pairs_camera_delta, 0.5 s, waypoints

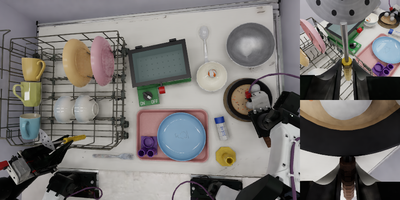R 432 115 775, 19 8 98, 92 -35 -15, 19. L -252 123 596, 71 -70 5, 70 69 -19, 16. Camera 876, -19 -8 -98

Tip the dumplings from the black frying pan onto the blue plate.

R: position x=-13 y=-3 z=-64 rotation rx=-0.7 ry=+0.0 rz=+0.1 grip=-19 | L: position x=+0 y=+0 z=+0 grip=-16
